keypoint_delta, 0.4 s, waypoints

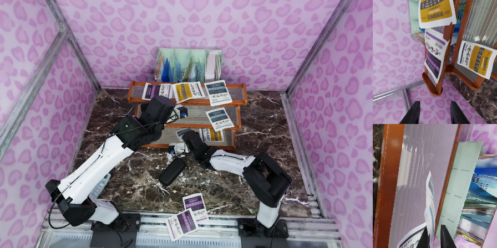R 7 879 471, -24 59 77, -19 -81 55, 13. L -124 610 449, -12 51 85, 7 86 -50, 36. Camera 973, -1 85 53, 100 1 0

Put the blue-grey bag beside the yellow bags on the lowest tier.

R505535486502519487495486510 L500500500500496502500504498
